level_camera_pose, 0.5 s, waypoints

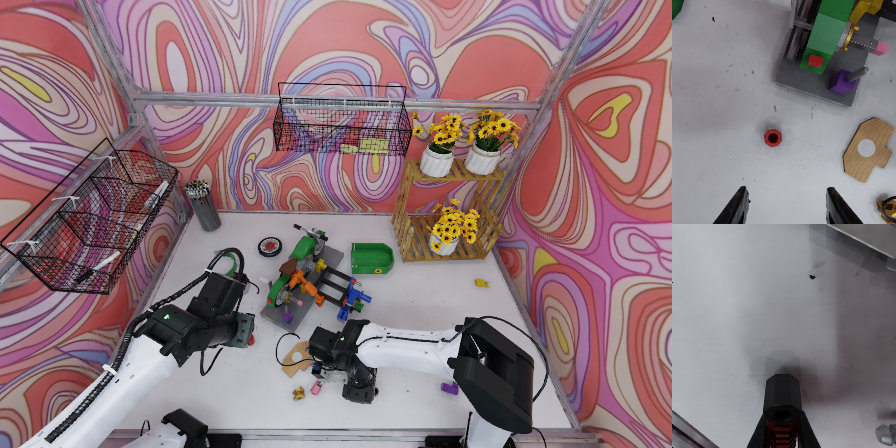R 87 795 215, 18 98 -4, 22 0 98, 15. L -205 667 310, 10 89 45, 98 -2 -17, 46. Camera 818, 2 72 70, 100 -2 0
R522699304518598496522500598015 L449667328510589545598498483046

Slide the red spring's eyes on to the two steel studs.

R523690315479597491540517590000 L449667328510589545598498483048
